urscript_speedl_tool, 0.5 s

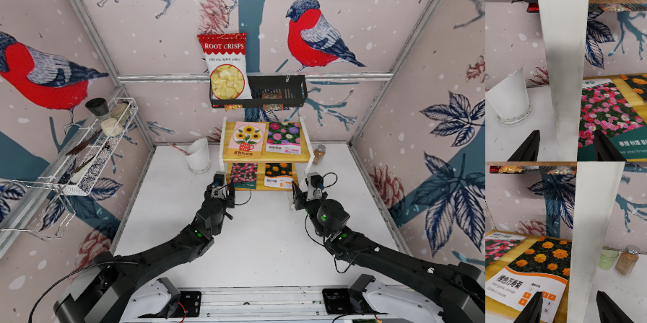R 209 584 393, -21 9 97, 98 -1 21, 50. L -68 586 400, 14 10 99, 99 1 -14, 50. Camera 796, 0 76 65, 100 0 0

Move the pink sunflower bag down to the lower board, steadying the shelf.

speedl(in_tool([0.000, 0.000, 0.001, 0.00, 0.00, 0.00]), a=5) # right
rq_move(115) # right
speedl(in_tool([0.000, 0.000, -0.001, 0.00, 0.00, 0.00]), a=5) # left
rq_move(115) # left
